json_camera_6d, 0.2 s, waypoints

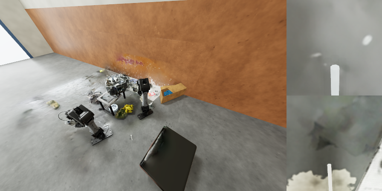R -39 -11 1245, -2 65 76, 29 -72 63, 20. L -636 323 899, -10 69 71, -9 -72 69, 5. Camera 903, 0 -72 -69
{"right": {"position": [-0.039, -0.011, 1.245], "rotation": [-0.957, -0.230, 0.175, 0.288, -0.721, 0.630], "gripper": 0.020}, "left": {"position": [-0.636, 0.323, 0.899], "rotation": [-0.991, -0.001, -0.132, -0.091, -0.721, 0.687], "gripper": 0.005}}

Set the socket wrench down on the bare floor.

{"right": {"position": [-0.042, 0.001, 1.257], "rotation": [-0.961, -0.206, 0.186, 0.277, -0.687, 0.671], "gripper": 0.019}, "left": {"position": [-0.637, 0.329, 0.908], "rotation": [-0.995, 0.030, -0.100, -0.092, -0.705, 0.703], "gripper": 0.000}}
